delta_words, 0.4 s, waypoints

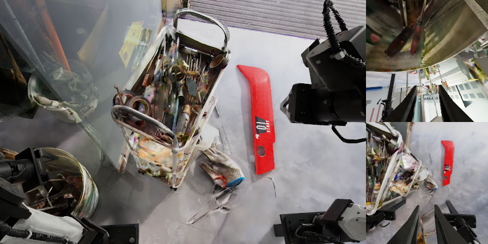R 237 456 242, -16 89 42, 99 17 2, 27. L -336 736 187, 43 83 35, -38 -18 91, 40. Camera 1044, 3 91 41, 100 -4 0

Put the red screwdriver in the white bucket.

R right 0 tipaway 0 open 1 L right 1 up 90 near 19 tipaway 0 open 1
